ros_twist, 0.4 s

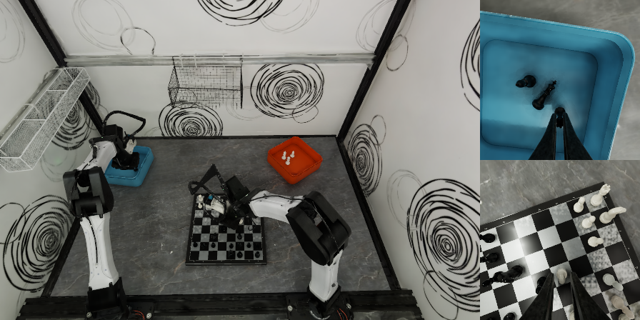R 291 -6 43, 17 47 -87, 93 -36 -1, 23. L 555 395 37, 34 -1 -94, -2 -100 0, 10. Camera -135 -55 896, 64 -2 -77, -2 -100 0

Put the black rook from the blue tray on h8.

right_twist: {linear: {x: 0.034, y: -0.036, z: 0.109}, angular: {x: 0.00, y: 0.01, z: -0.10}}
right_gripper: {position: 0.023}
left_twist: {linear: {x: -0.020, y: -0.016, z: 0.146}, angular: {x: 0.01, y: 0.01, z: -0.03}}
left_gripper: {position: 0.006}
